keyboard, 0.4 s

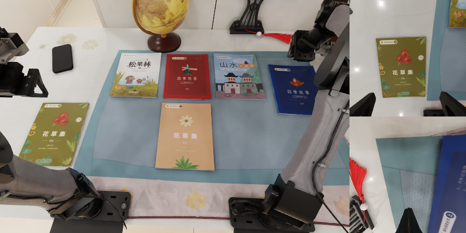R 436 511 575, 5 89 45, -10 45 -89, 0. L -387 369 298, 2 97 24, 100 -1 -5, 92. Camera 545, -2 86 51, 100 2 0

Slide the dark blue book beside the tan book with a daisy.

R> f3
